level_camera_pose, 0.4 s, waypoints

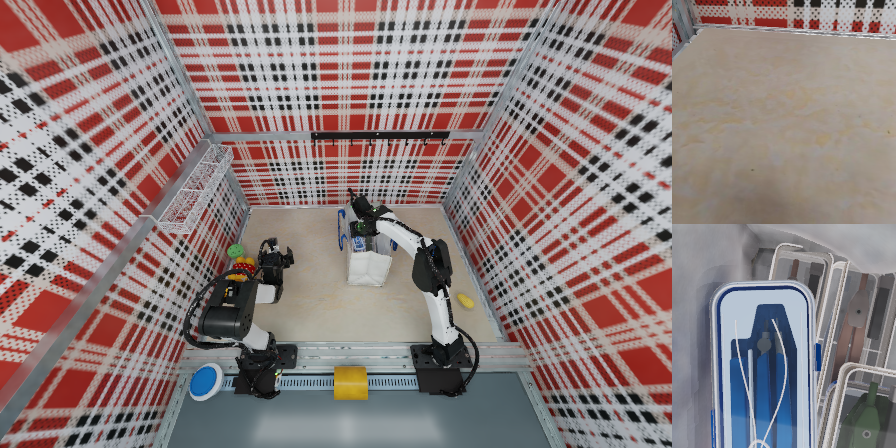R 100 766 588, -13 90 41, 99 7 15, 61. L -265 787 509, -20 32 93, 98 3 20, 91. Camera 895, -1 77 64, 100 1 0
R525692397487590541599507515061 L434697377480532593598503520091

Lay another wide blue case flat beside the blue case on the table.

R523698398487591540598506517062
